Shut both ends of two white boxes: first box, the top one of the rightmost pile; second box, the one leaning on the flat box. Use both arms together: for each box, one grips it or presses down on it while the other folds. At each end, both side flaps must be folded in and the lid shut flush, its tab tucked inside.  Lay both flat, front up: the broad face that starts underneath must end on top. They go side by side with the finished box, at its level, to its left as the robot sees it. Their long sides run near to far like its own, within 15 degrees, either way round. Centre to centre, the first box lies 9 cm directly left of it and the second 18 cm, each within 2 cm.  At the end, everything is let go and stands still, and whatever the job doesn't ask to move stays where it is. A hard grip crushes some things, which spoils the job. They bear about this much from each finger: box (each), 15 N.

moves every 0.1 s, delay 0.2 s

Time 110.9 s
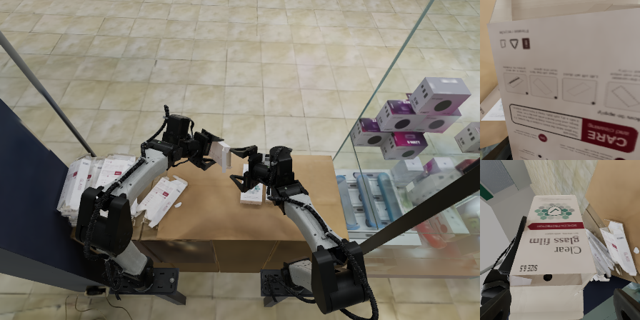C558 R496682363420531551500586449093 L486691380571559538528426562077

R497494509503504501500
R498494508503503501500
R499495506502502501500
R500496504
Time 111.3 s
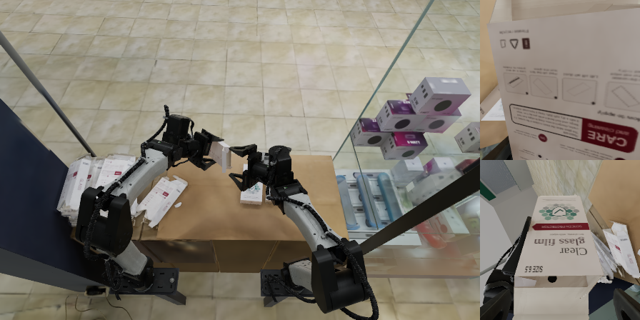C558 R495681364421530553499587450093 L486691380571559538528426562077

R500498502
hold
hold
hold
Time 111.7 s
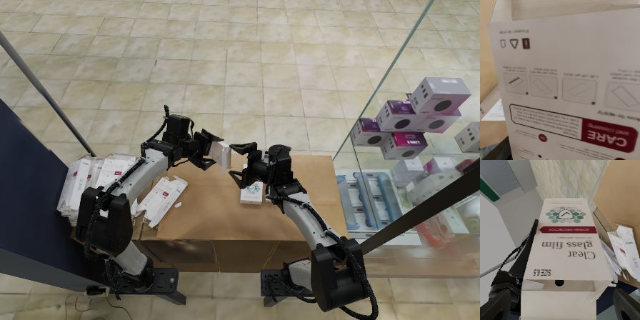C558 R495680366421528555498587451093 L486691380571559538528426562077

hold
R499500499500500500483
R499500499500500499483
R499500499500500499472
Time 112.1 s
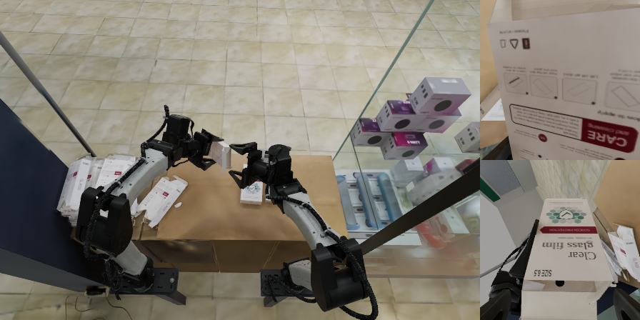C558 R495680366421528555498587451089 L486691380571559538528426562077

R499499500500500500480
R499498501501500500490
R498499502
R497500504
